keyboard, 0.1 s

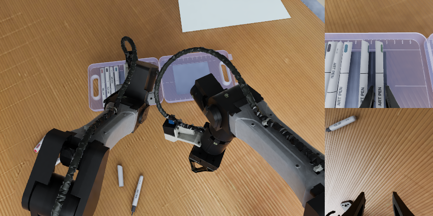R 88 714 163, -24 94 -25, 40 33 86, 41. L -77 780 401, -9 75 66, 99 1 14, 18. Camera 798, 0 92 39, 100 0 0

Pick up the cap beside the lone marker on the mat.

R> a2 s2 q3 j1 L> a1 r11 s4 k2 z23
